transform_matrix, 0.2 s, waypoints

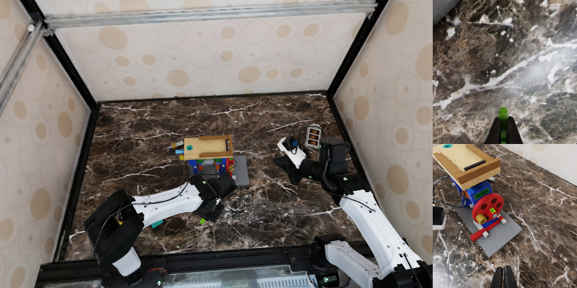R 272 -180 200, 56 64 -52, 75 -66 0, 0. L 170 56 45, 10 -3 -99, -59 -81 -3, 7. Camera -113 46 927, 54 -4 -84, -7 -100 0
right matrix: 0.347 0.749 0.564 0.272 0.390 -0.662 0.640 -0.180 0.853 -0.002 -0.522 0.200; gripper: 0.000
left matrix: 0.802 -0.588 0.104 0.170 -0.588 -0.808 -0.034 0.056 0.104 -0.034 -0.994 0.045; gripper: 0.007

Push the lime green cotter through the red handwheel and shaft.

left matrix: 0.803 -0.588 0.098 0.169 -0.587 -0.808 -0.041 0.057 0.104 -0.025 -0.994 0.055; gripper: 0.000
